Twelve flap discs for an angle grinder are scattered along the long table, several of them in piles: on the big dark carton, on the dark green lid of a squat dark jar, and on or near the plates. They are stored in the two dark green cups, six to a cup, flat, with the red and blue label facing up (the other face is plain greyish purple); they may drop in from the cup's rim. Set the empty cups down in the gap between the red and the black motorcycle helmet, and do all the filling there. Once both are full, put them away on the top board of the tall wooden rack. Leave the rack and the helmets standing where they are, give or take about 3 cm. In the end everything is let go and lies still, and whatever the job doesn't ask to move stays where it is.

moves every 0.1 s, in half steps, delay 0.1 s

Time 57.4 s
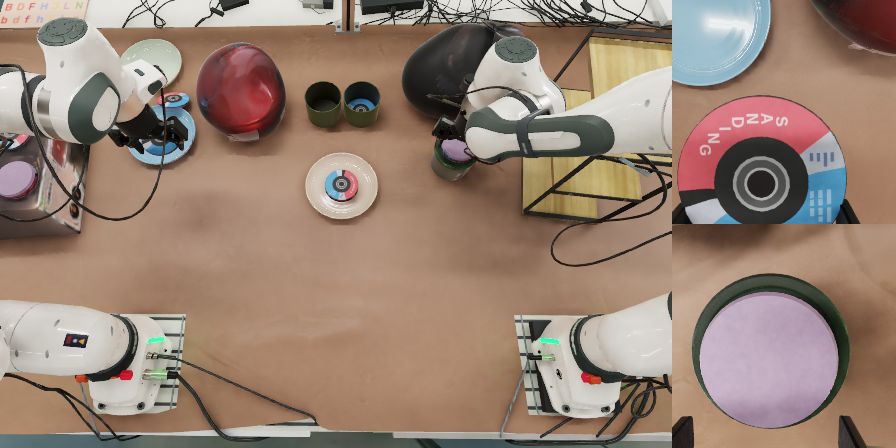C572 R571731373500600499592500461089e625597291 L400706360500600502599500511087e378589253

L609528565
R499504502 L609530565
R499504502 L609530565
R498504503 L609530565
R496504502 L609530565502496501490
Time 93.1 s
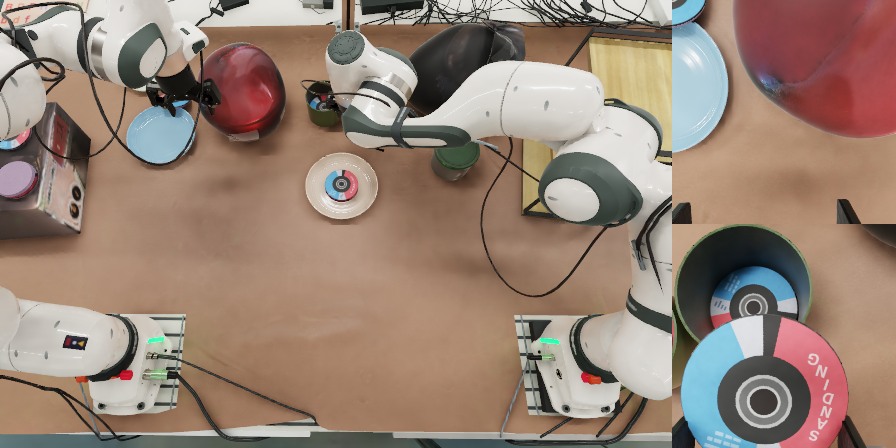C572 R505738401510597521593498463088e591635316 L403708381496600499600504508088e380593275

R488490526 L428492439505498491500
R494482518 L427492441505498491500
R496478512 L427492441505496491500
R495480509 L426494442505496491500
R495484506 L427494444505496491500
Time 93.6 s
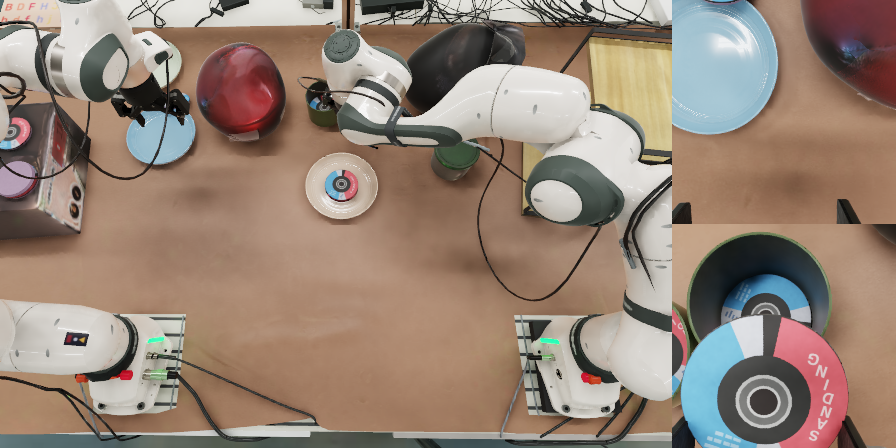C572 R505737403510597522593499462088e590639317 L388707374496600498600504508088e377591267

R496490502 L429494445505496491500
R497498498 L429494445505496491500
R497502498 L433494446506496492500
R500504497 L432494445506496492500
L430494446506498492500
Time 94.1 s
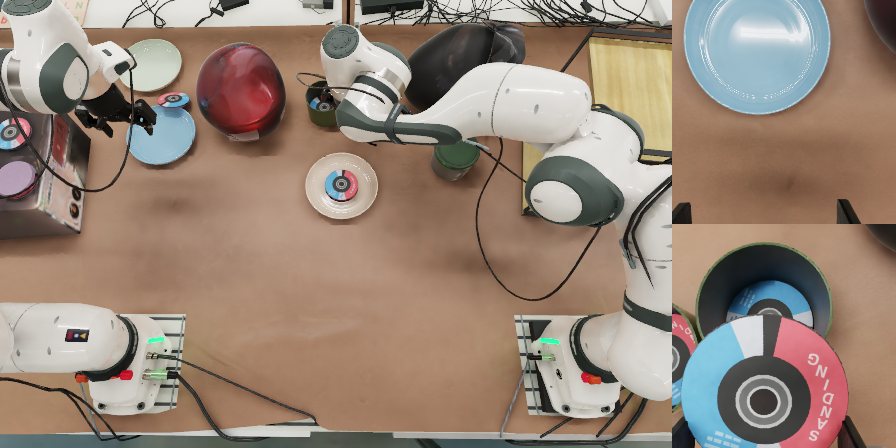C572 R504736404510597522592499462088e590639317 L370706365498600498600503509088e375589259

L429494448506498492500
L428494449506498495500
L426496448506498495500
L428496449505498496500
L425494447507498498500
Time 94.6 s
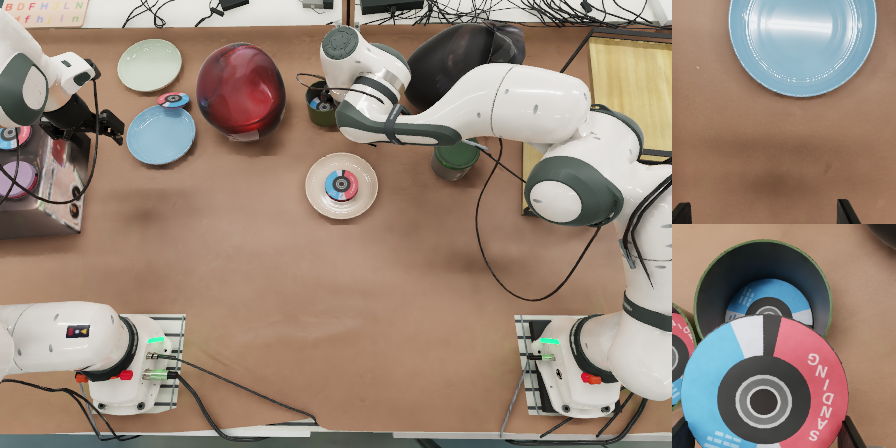C572 R504736404510597522592499461088e590639317 L354705358500600498599500511088e373589252

L422494447
L422494447
L422494447
L421494449504498501500
L424494451
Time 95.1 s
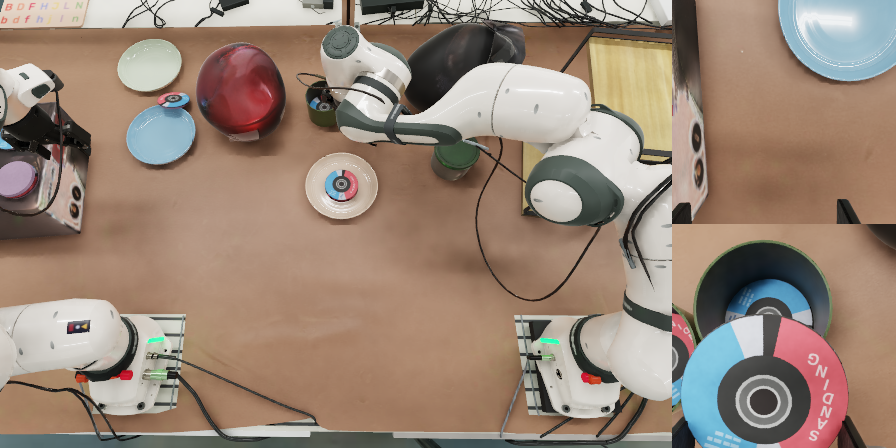C572 R504736404510597522592499461088e590639317 L337705351500600499599500512088e372589248

L424494451
L424496448
L426496448
L426496448
L427496451
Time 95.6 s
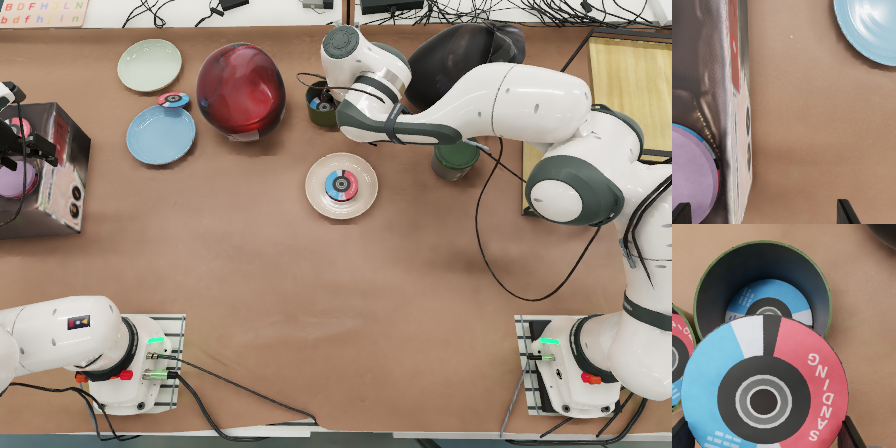C572 R504736404510597522592499461088e590639317 L322705344500600499599500512088e371589246

L432496455
L452496468
L460502477503500500500
L467508484
L467512487
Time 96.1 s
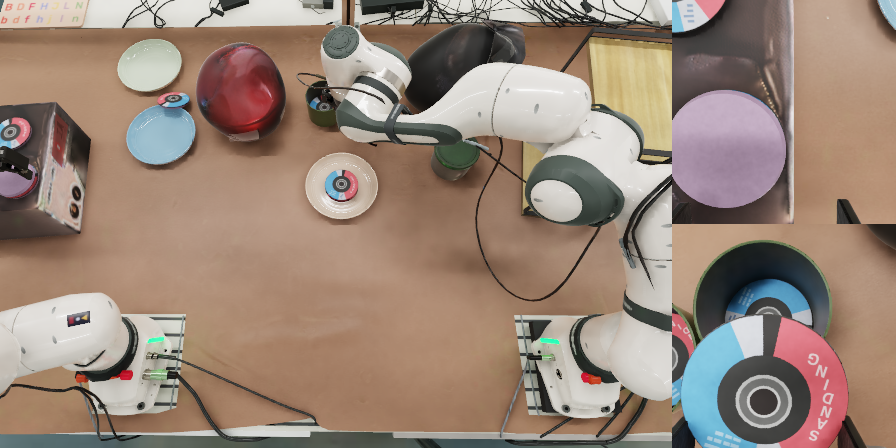C572 R504736404510597522592499461088e590639317 L312705337501600499599499513088e370589245

L466514489
L472514494
L477520497
L482524501
L483526502
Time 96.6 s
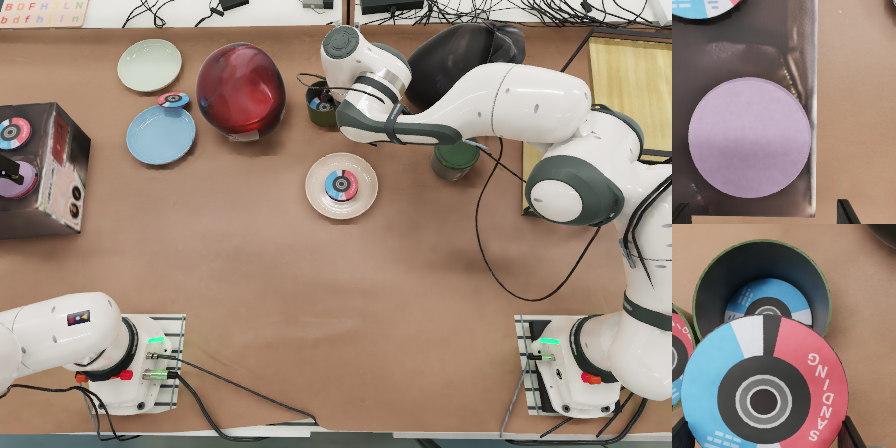C572 R504736404510597522592499461088e590639317 L308706334502600499599498513088e369589246

L484528501
L484528498
L486526499
L488522499
L493518499
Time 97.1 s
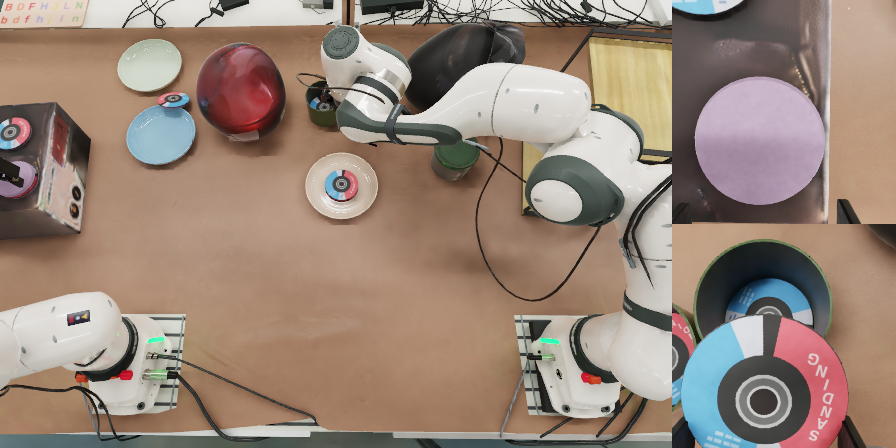C572 R504736404509597522592500461088e590639317 L306709334501600498599499513088e368589248

L496514502
L496512502
L496512502
L497512500
L500508500
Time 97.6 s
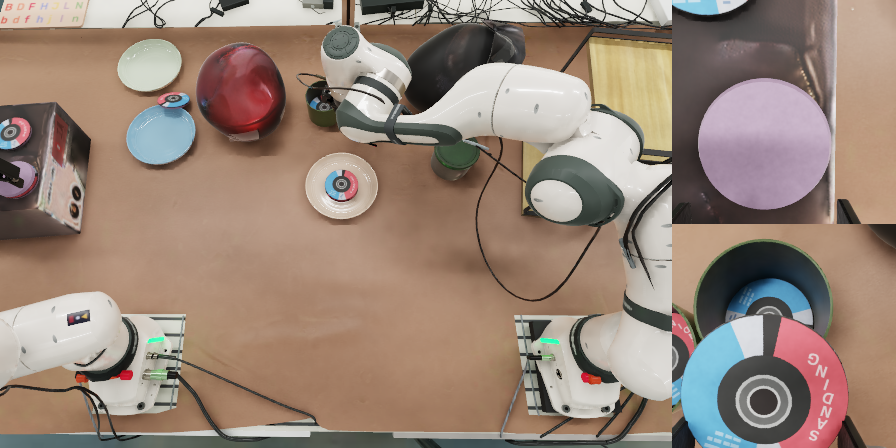C572 R504736404509597522592500461088e590639317 L305710334501600499599499512088e368589249

L502504501
hold
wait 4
L503516500
L503536500502498501500
L503544500
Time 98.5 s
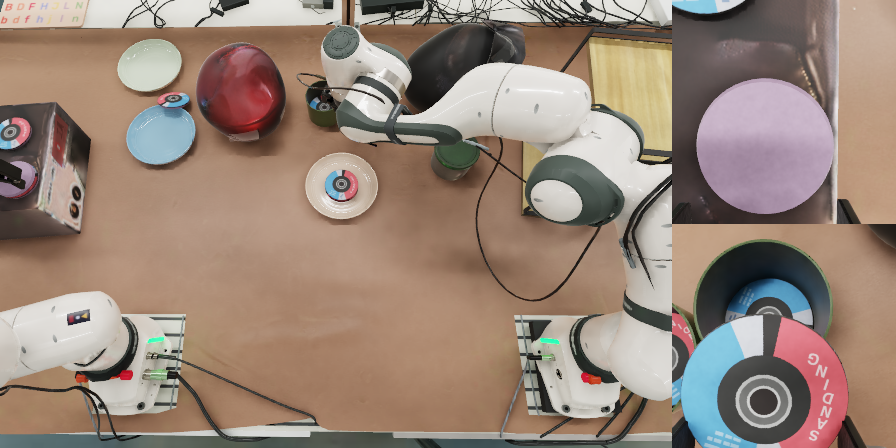C572 R504736404509597522592500461088e590639317 L305713334500600500599500512088e367589250

L503546500
L502532501
L501520506
L500510510
L501506516
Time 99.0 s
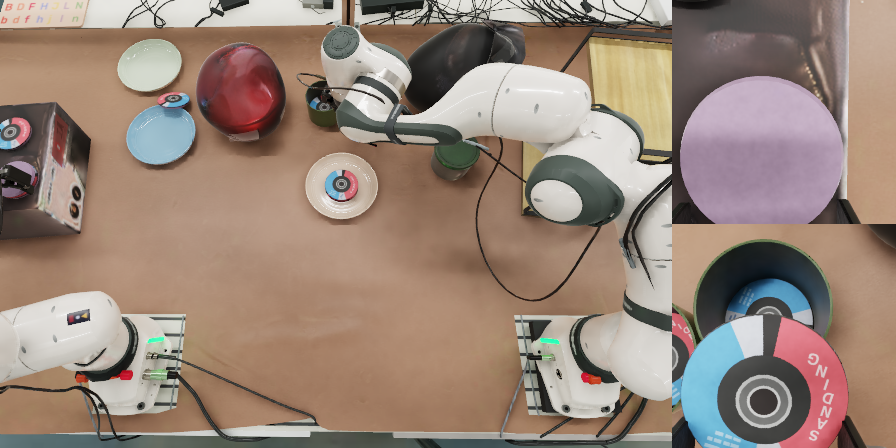C572 R504736404509597522592500461088e590639317 L305718334499600500599501512088e367589253

L501502518
L501502521
L502502520
L501502518
L501500518
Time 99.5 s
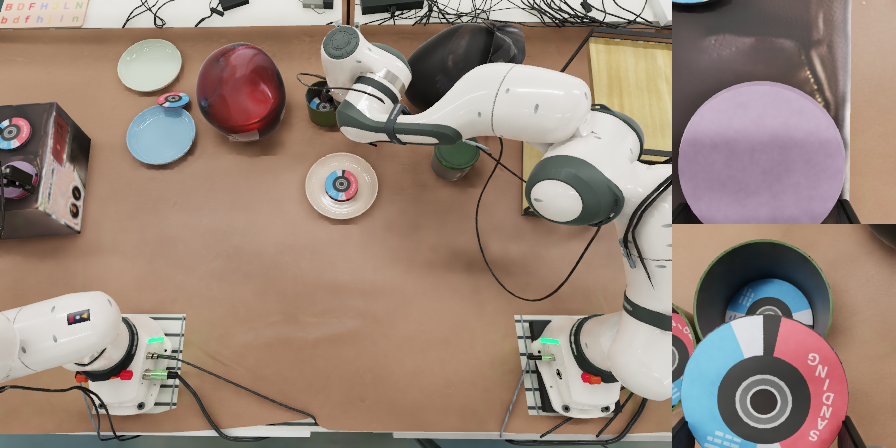C572 R504736404509597522592500461088e590639317 L305719335499600500599501512088e366589254

L501500518
R508500529 L501498518
R516500558 L502498517
R516500561 L502498514
R514510567 L503500510
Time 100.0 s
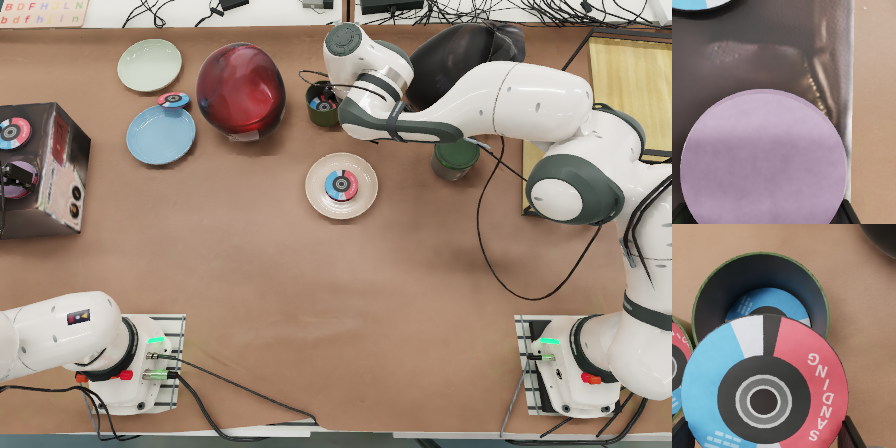C572 R507735410509597523592500462088e591640318 L305719337499600501599501513088e366589255

R512522563 L504500505
R506532551
R501536541 L504500498
R495536526 L504500495498500499482
R491534515 L502500494498500499482
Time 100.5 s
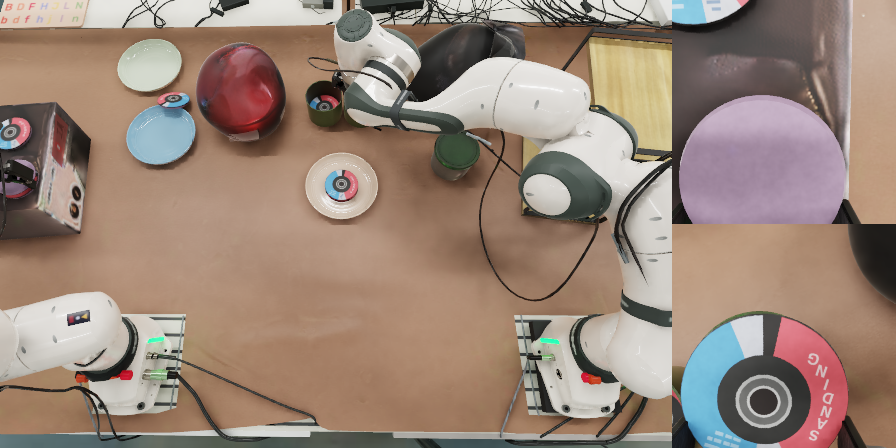C572 R510738417509597524592500462088e591645321 L305719338500600500599500513088e366590256

R489530507 L501498496498500499483
R490526503 L501500496
R490522503 L502480497
R490520503 L502462497
R489518504 L519436502503502492490
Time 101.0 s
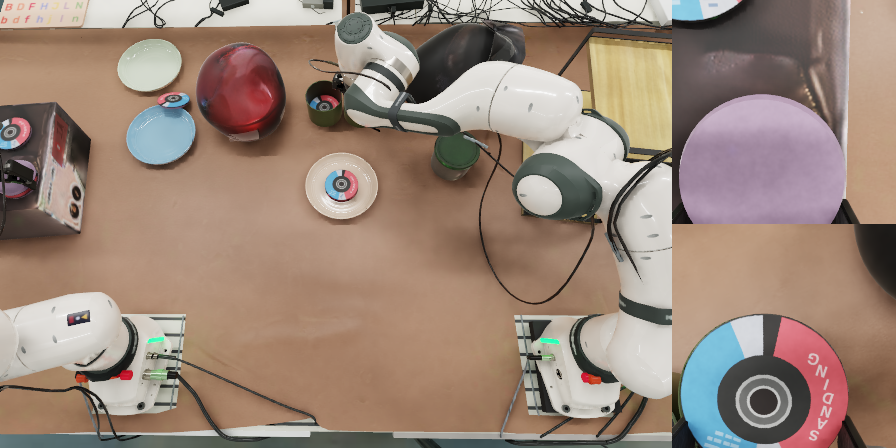C572 R511741418510597523592500461088e590648322 L305718337501600498599499513087e366589255

R489516504 L532414507508504486490
R489514504 L539408508512506481490
R488514503 L558416510513508480490
R488514503 L571430510514508478490
R488514503 L587446512514510478490
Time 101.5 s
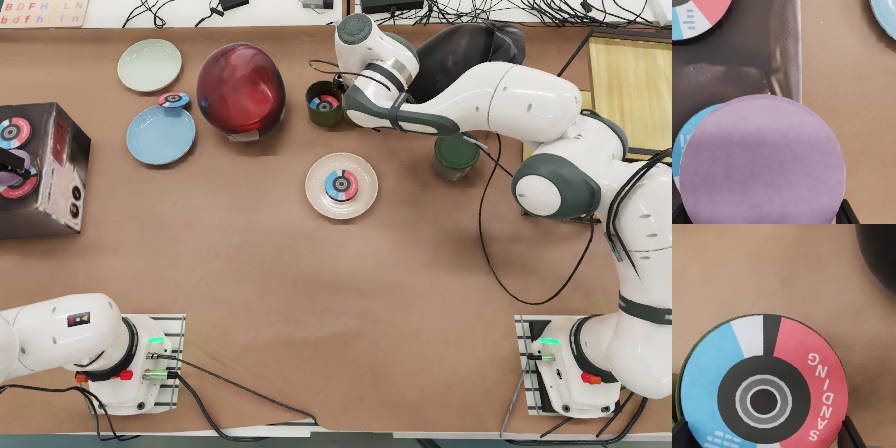C572 R511742417510597522592499462088e590649322 L314706340514599502598485510087e367589250

R489510504 L593456514514510478490
R489498507499500502514 L596462514513508480490
R492498507 L595464511513508480490
R495492504 L597466509513508480490
R497486500 L598466508514508478490
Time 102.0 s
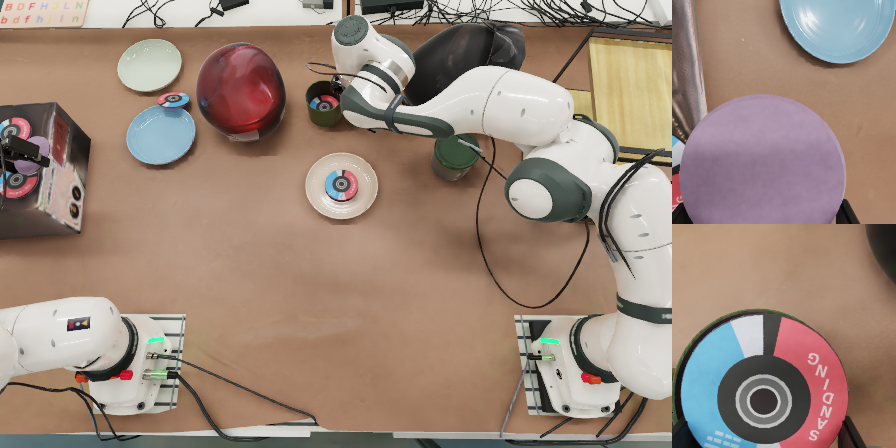C572 R509743418510597521593499462089e589652322 L330701345528596505596472504087e368589246

R498480496 L598466505514508478490
R510456480490502503500 L597468502514506478490
R522430469482502507500 L597468502514506478490
R533406460477500507500 L597470502514506478490
R551394456471502511500 L587472499513506483490
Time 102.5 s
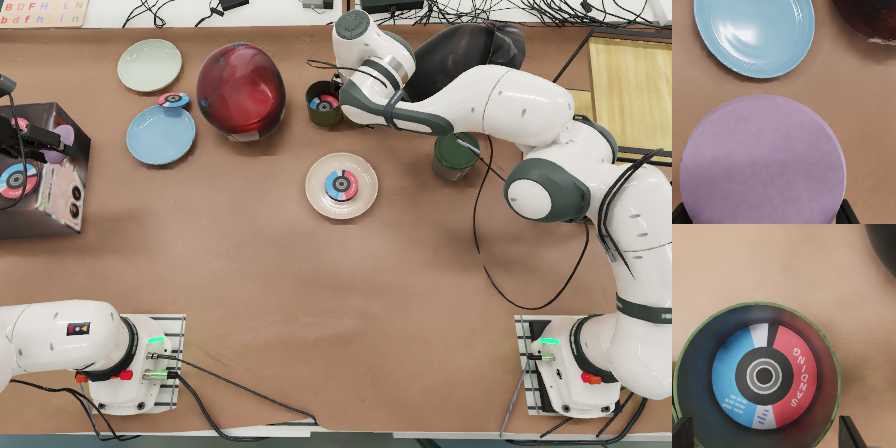C572 R510739415507599513592498461089e591649322 L350696349544589509590456497087e368590243

R570394453470502512500 L575474498512506484490
R582402447470504512500 L568476494511504486490
R570428453478502508500 L547482491510502490490
R568430444478504508500 L546482490510502490490
R567430436480504510500 L549482492510502490490
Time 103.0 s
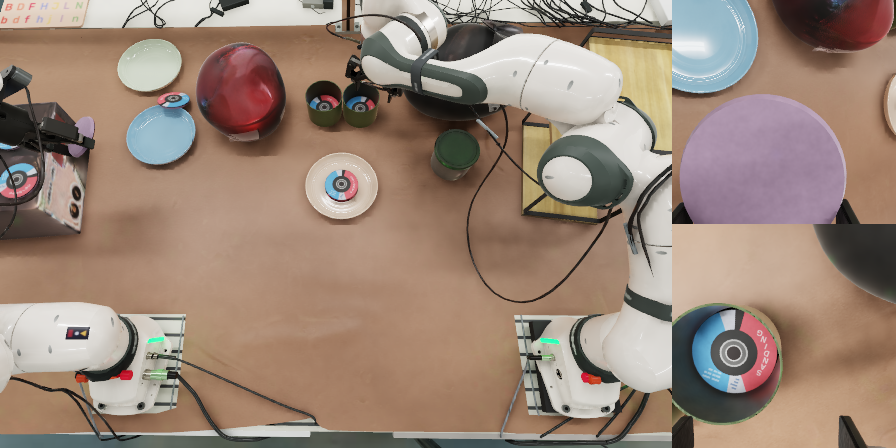C572 R519727412500600498591500459089e600640324 L360694351552585510585449492087e367590242

R573422432477506513500 L558480494510502487490
R565432442484504508500 L545482492507502491490
R568424439484506511500 L547482491507502491490
R565420432486508515500 L549482492509502489490
R568414426484510518500 L558480494510502487490
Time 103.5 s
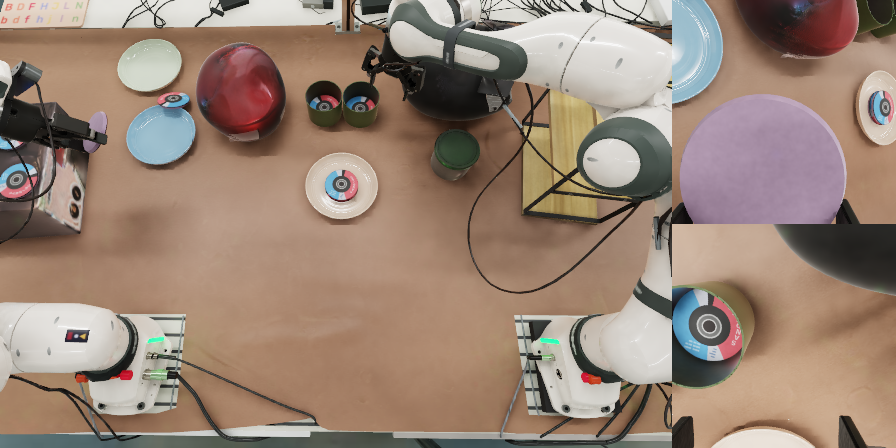C572 R527715405487598483589504455089e611628322 L370691353559580511580442488087e367590242

R562430437490508513500 L545484492509500492490
R559426437493510515500 L547484491510502490490
R551424431495512519500 L552482492510502487490
R545422429496514522500 L556480493510502487490
R545416426499514524500 L565480495509502485490
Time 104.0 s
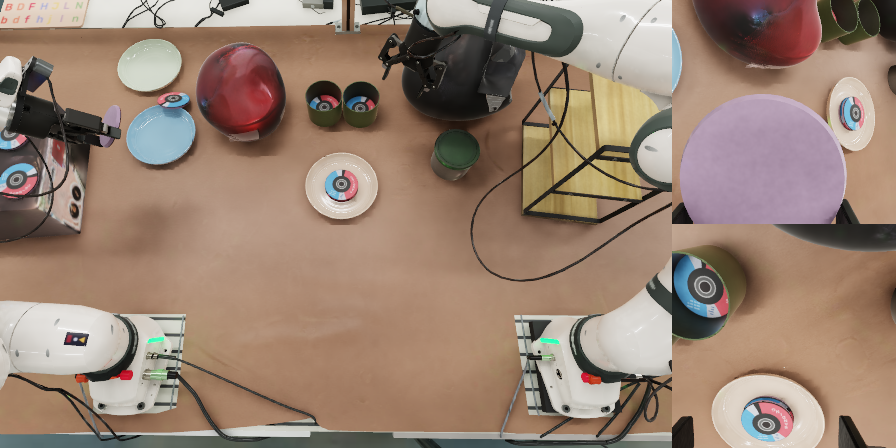C572 R532703399472593476585513449089e620618317 L379689355566575512575436485087e366590242

R542414423502516527500 L571478497509504485490
R537430430503514522500 L561482494508502486490
R530436429506516525500 L565482495509504485490
R520438429508518529500 L571482497511504483490
R521460440508514519500 L555488494507502488490
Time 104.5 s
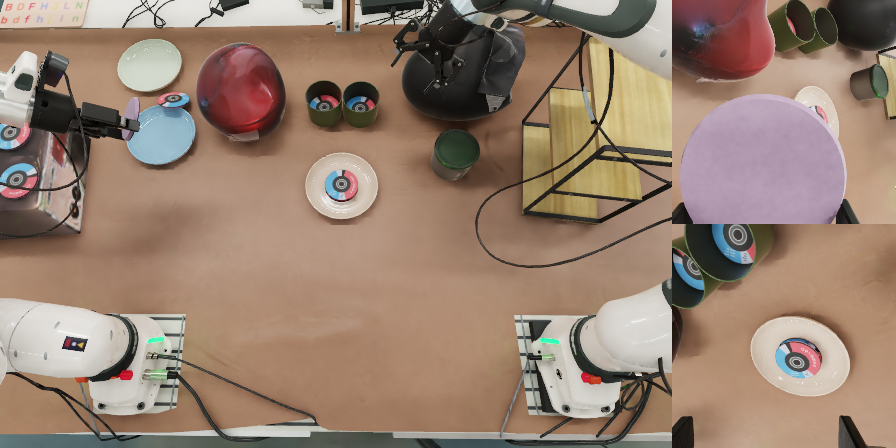C572 R531684391445580477574535443089e628605305 L393684358575565513566428478087e365590243

R518464441511516519500 L559488495507502488490
R508462441510516523500 L566486500508502486490
R497460439511518531500 L578486504509504482490
R498464440513518533500 L586488506510506480490
R496474444513520533500 L587492509509506482490
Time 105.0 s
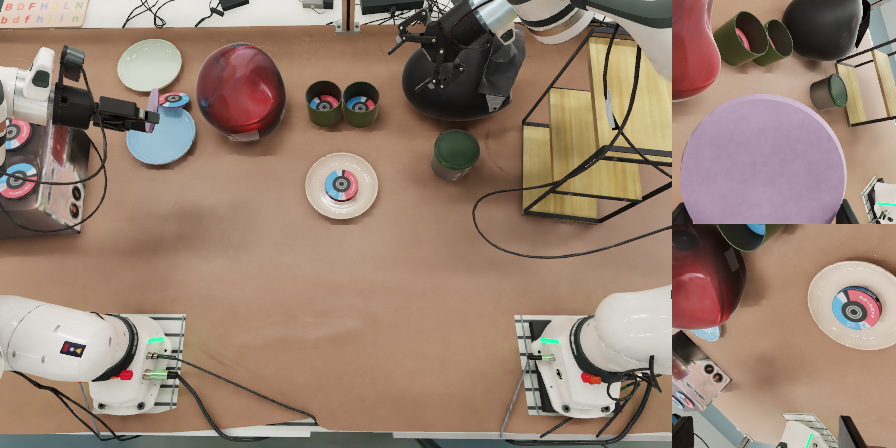C572 R523669384422561483557557441089e630598294 L408679360584553513555421472087e365590245

R494482445514520531500 L585496511508506481490
R489494449514518531500 L584498512506506482490
R487500452514518531500 L585496515506506482490
R484508455512516530500 L583494517506506482490
R482512458512516530500 L585490521506508482490
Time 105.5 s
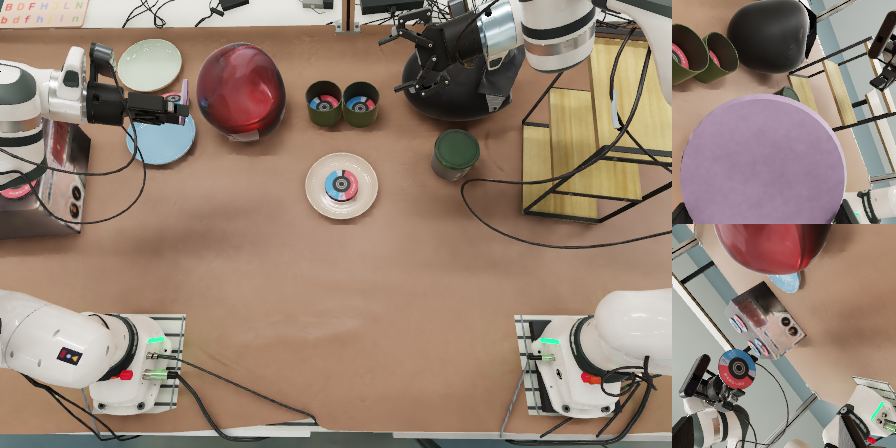C572 R514660379407534490533575443089e629595287 L424676362591540512542416466087e366590250

R481514460512514530500 L584490522508508483490
R476514459511512531500 L586492523508508483490
R472516458510508533500 L586494523506508482490
R466518459509504535500 L586494523506508482490
R460526464506502522500 L586496523506508482490
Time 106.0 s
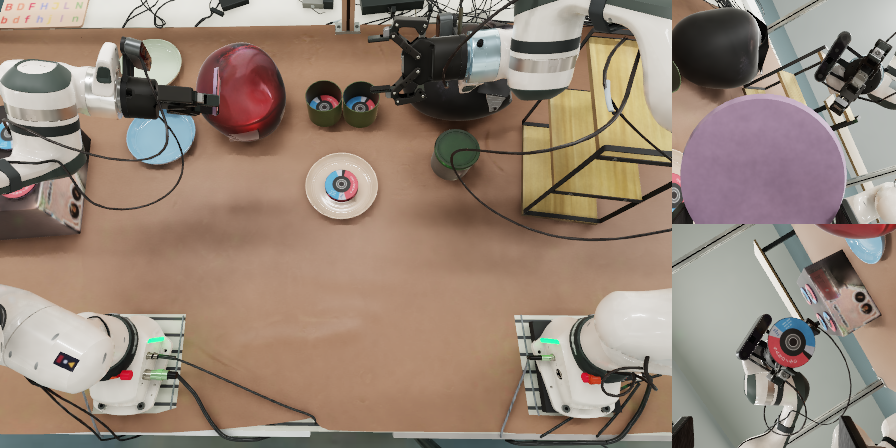C572 R504653374400503497504587450089e628596287 L444670366597524508525412459087e370590259

R455534473500502510500 L587494525506506482490
R450536476497502500500 L587496525506506482490
R438532482 L587496525506508482490
R426536488496504492500 L587496525506508482490
R422538490497504490500 L583496524506508482490
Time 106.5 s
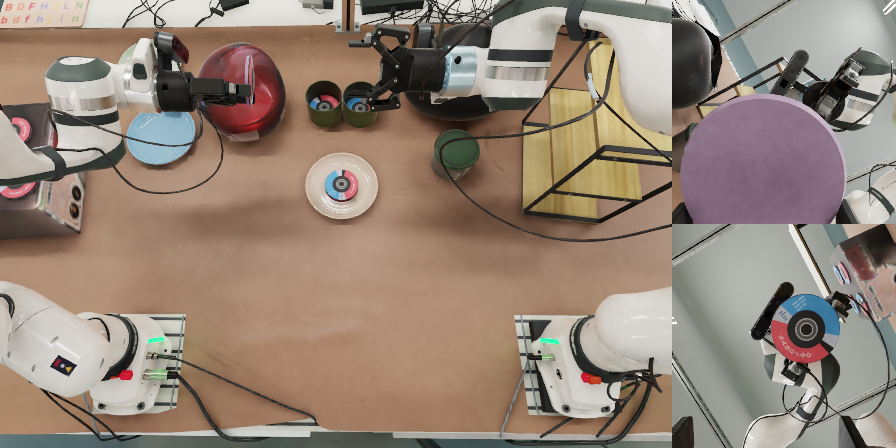C572 R492652372400496497498587451089e626599294 L461666370600508504510412453087e376591269

R443542492496504489500 L559502518504504488490
R455542493496504489500 L549506515503504492490
R468542495496504489500 L541506512502502494490
R471542495496504489500 L538502509502502494490
R473540492497504490500 L535504507502502494490
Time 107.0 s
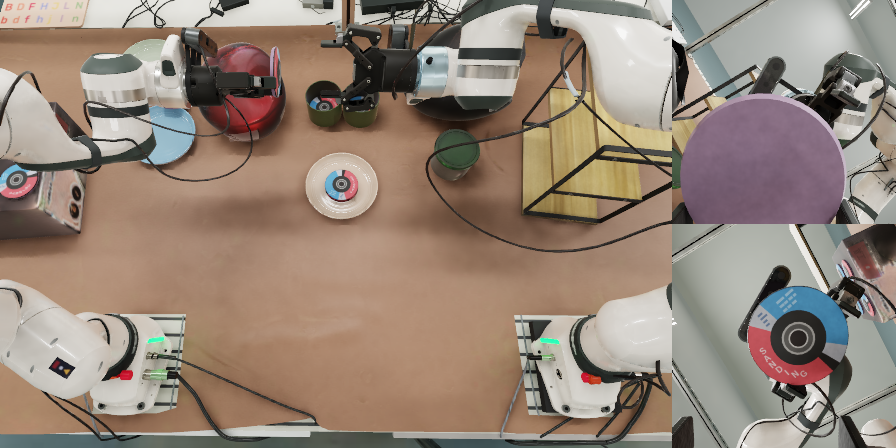C572 R483652372400495497498587451089e624602299 L471664372600501502502413450087e381593276

R480540490499504489500 L528508504
R487540487499504489500 L522510504
R494538488497504488500 L518512503
R497538488497504488500 L518510503
R497538488497502488500 L519510502
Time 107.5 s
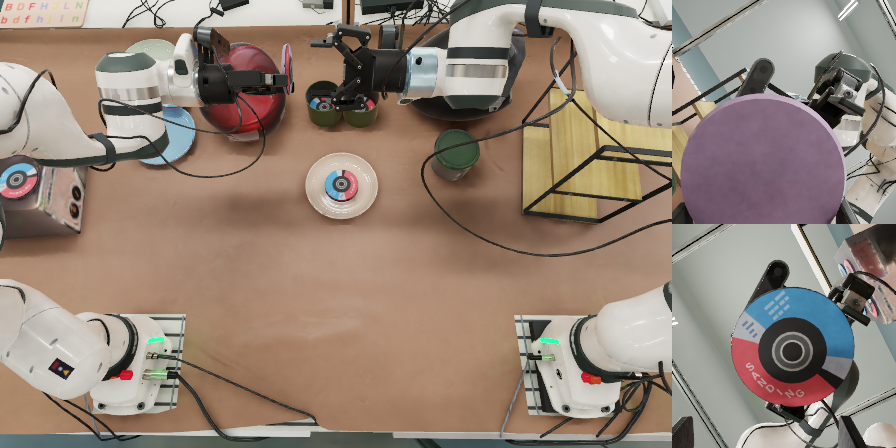C572 R480652372400495497497587451089e623604302 L476663373600498501499414449087e383594278

R495538486497502488500 L519512502
R495538486497502488500 L516514502
R498540486497502488500 L510516503
R501540486497502488500 L506516505498498506490
R502540484498502486500 L501516506498496506490
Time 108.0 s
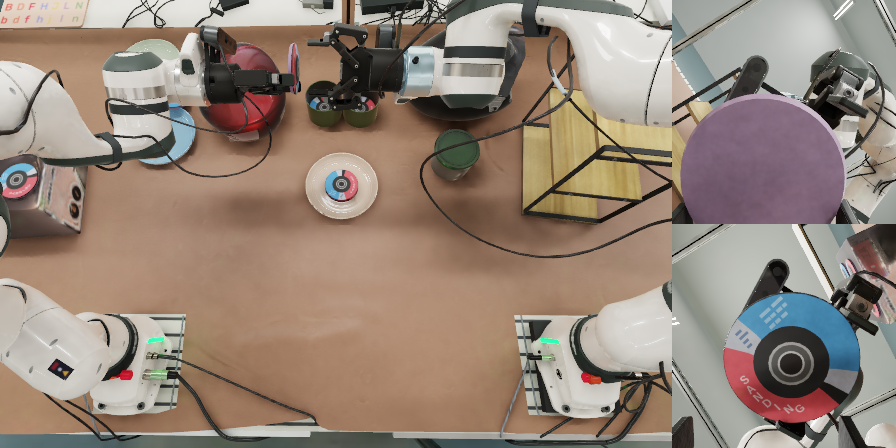C572 R478652373400494497497587451089e622604303 L478663372600497500498414449087e384594279

R504540485498502486500 L501516506498496506490
R505540484498502486500 L499518504498496506490
R503534482499502489500 L499518504498496506490
R506526482499500492500 L500514503496498505490
R507516488 L499510502
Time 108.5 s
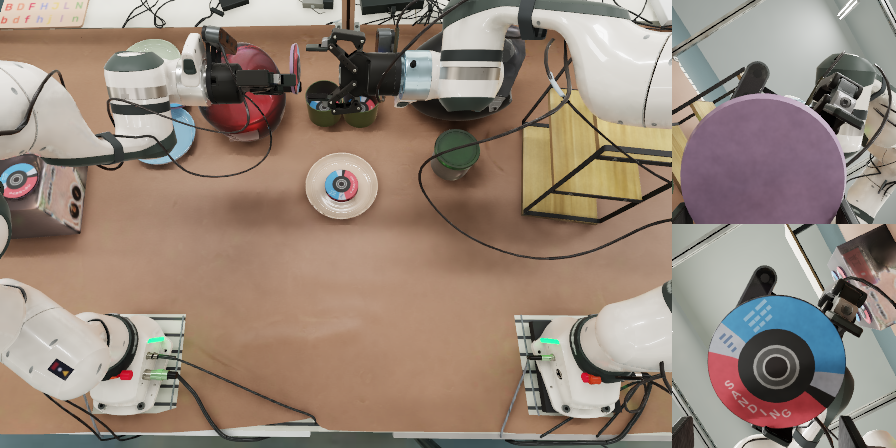C572 R478656372400499498500586450089e622604303 L479664373600499501500414449087e384594279

R508506493 L497504500
R508500496 L494502501
R508496499 L494500501
R508496499 L494498501
R507496498 L497498498
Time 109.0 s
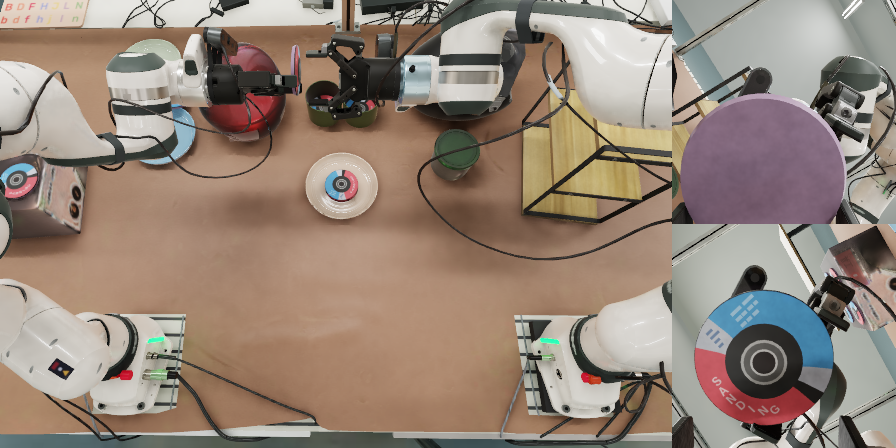C572 R478658371400500498501586449089e622604302 L479665373600500501501414450087e384594279

R506496495 L498498496
R505496494 L499498494
R502496494 L499498494
R501496496 L498498496
L498498496
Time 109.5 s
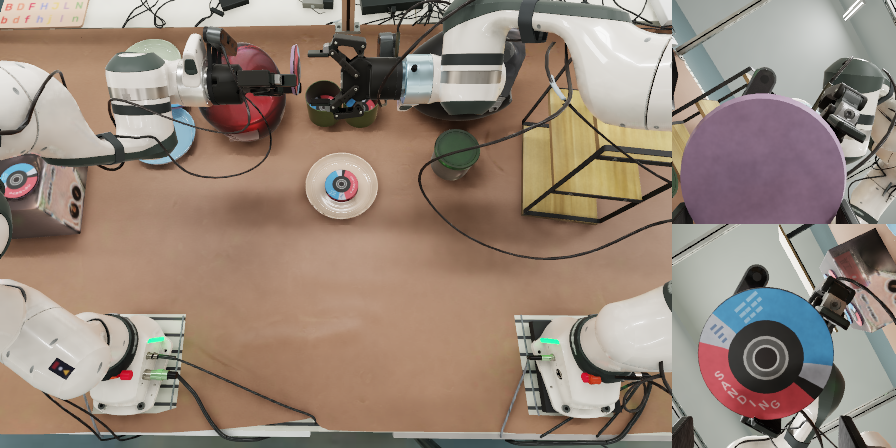C572 R479657371400501498501587451089e622604302 L479665373600500501501413451087e384594279

L498498496
L498498496
L498498496
L498498496
L498498496
L498498496
L498498496
R485502506 L498498496
R471504511 L498498496
R470504510
R459504511
R453506514
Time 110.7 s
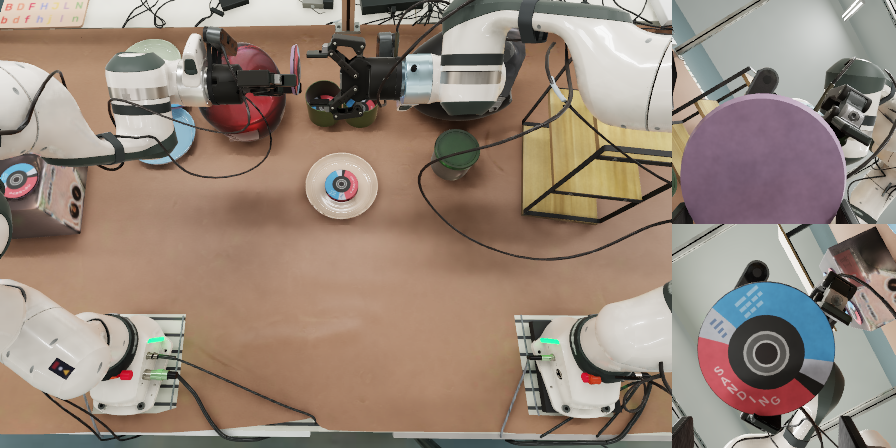C572 R478656370400500498501587451089e622604301 L479665373600500501500413451087e384594279

R451510518
R454514520
R457516523
R463518525
R469518527
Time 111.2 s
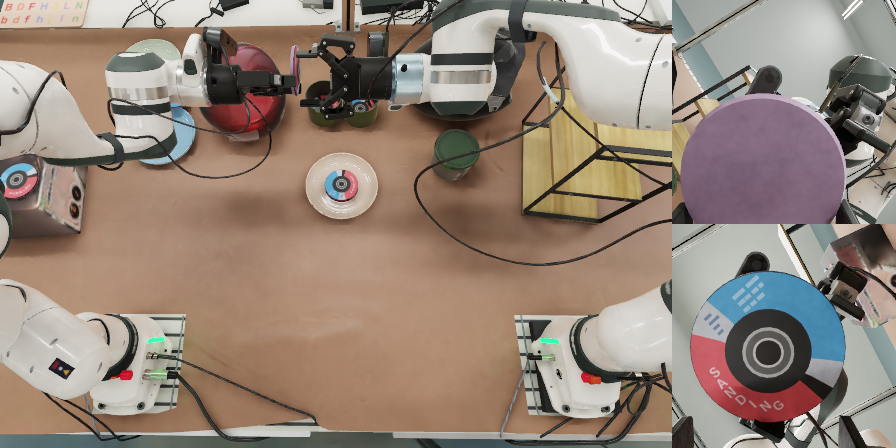C572 R473656369400500497502587451089e620605303 L479665373600500501500413450087e384594279

R472520529
R477520530
R477522530
R478522528
R478520526
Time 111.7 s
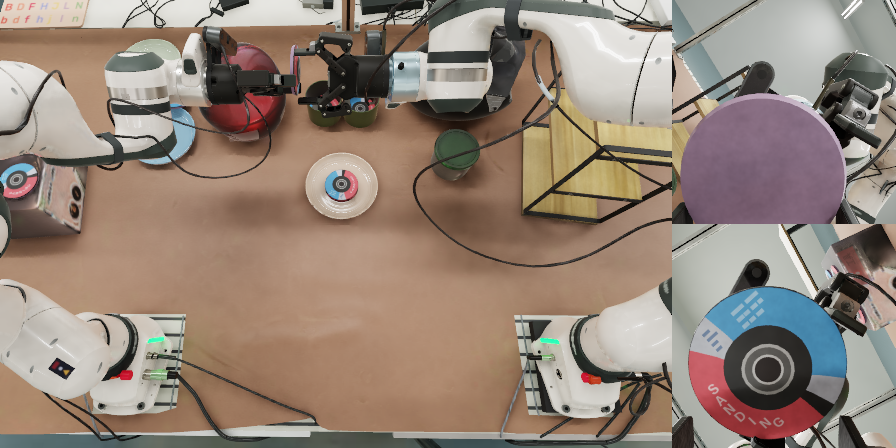C572 R473657371400500497501587451089e620607305 L479665373600500501500413451087e384594279

R478518521
R478516518
R478516518
R478516518
R481514515
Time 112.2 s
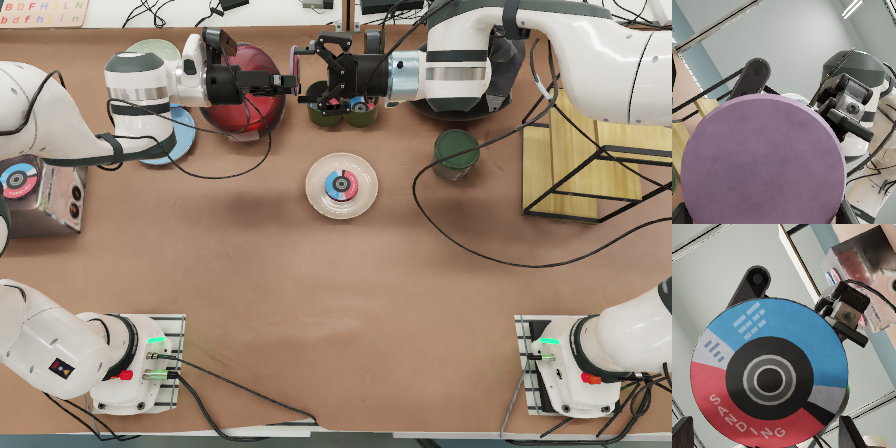C572 R471658373400500498502587450089e619608307 L479665373600500501500413451087e384594279

R486510512
R492506507
R499502504
hold
R506500499501500498482
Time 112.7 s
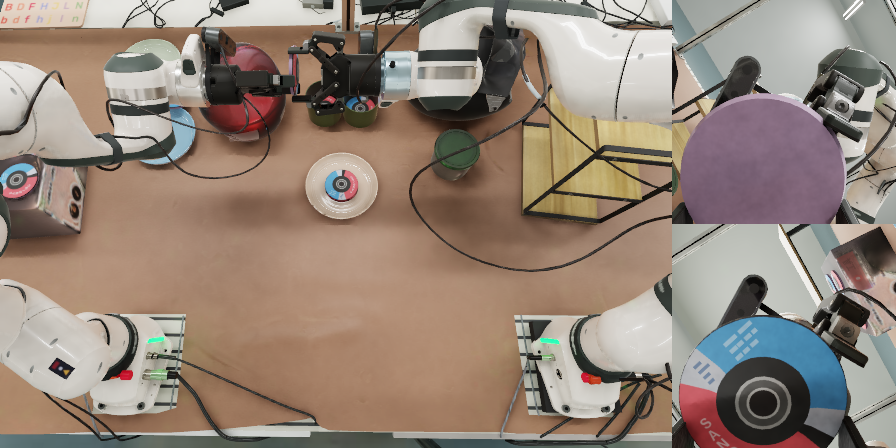C572 R469659374400500498501586450089e618610309 L478665373600500501501413451087e384594279

R506500499501500498482 L504500498
R506500499501500498482 L504500498
R506500499 L504500498
R504500498 L504500498
R504500498 L504500498
R504500498 L504500498
R504500498 L504500498
R504500498 L504500498
R504500498 L504500498
R504500498 L504500498
R504500498 L503500500
R504500498 L503500500
R504500498 L503500500
R504500498
R504500498
hold
